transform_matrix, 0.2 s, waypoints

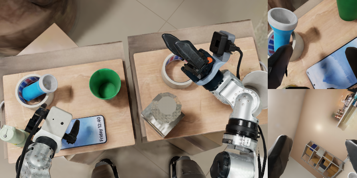R 393 -84 279, 63 62 46, 54 8 -84, 75. L 315 184 91, 73 -22 -64, -51 -81 -31, 75. Camera 150 31 920, 24 -4 -97, -15 -99 0
right matrix: 0.556 0.541 0.631 0.393 -0.780 0.076 0.621 -0.084 0.288 -0.837 0.465 0.279; gripper: 0.075
left matrix: 0.451 -0.508 0.734 0.315 -0.551 -0.805 -0.219 0.184 0.702 -0.306 -0.643 0.091; gripper: 0.075

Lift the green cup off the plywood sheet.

right matrix: 0.558 0.543 0.627 0.393 -0.774 0.068 0.629 -0.084 0.299 -0.837 0.459 0.279; gripper: 0.076
left matrix: 0.455 -0.484 0.748 0.320 -0.355 -0.869 -0.346 0.131 0.817 -0.108 -0.567 0.085; gripper: 0.076
